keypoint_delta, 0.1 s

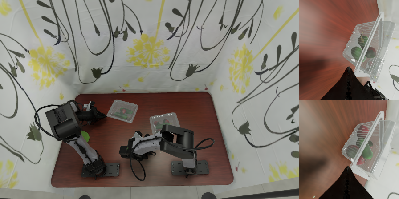R 13 914 331, 39 64 66, 32 -77 55, 0. L -294 918 480, 74 59 32, 53 -81 26, 0. Camera 969, -1 84 55, 100 1 0

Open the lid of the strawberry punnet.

R497496505492504501494505500 L505499497501497503501497503
